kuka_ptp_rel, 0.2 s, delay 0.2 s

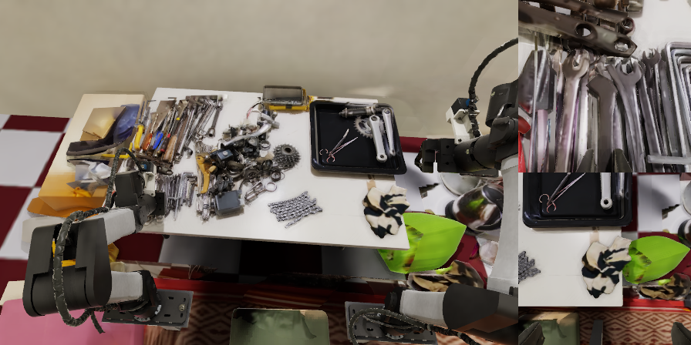R joints -13 77 97 -84 -6 -11, 275 -346 305, 45 1 -89, 0 -100 -1, 93. L joints 12 77 20 7 6 8, 299 348 24, 65 3 -76, 5 -100 0, 16. Camera -122 21 842, 54 3 -84, 6 -100 1

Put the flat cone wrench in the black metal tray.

L: PTP_REL {A1 0.07, A2 0.24, A3 -1.03, A4 1.32, A5 0.00, A6 0.06}
L: GRIP(12.8)
